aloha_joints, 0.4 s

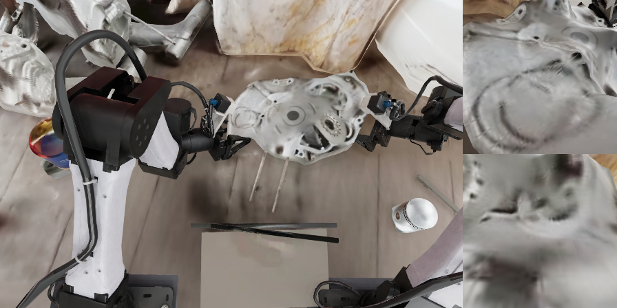R joints -27 141 76 -16 -58 -95, 432 -287 25, 47 72 -52, 88 -39 25, 92. L joints -13 142 48 58 49 7, 386 9 25, 35 -86 -38, -82 -48 32, 58. Camera 62 27 684, 37 0 -93, 1 -100 0
[-0.229, 2.479, 0.844, 1.021, 0.864, 0.127, 0.63, -0.468, 2.457, 1.325, -0.275, -1.008, -1.665, 1.00]

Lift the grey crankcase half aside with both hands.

[-0.234, 2.476, 0.840, 1.020, 0.870, 0.120, 0.62, -0.468, 2.455, 1.331, -0.292, -1.036, -1.657, 1.00]
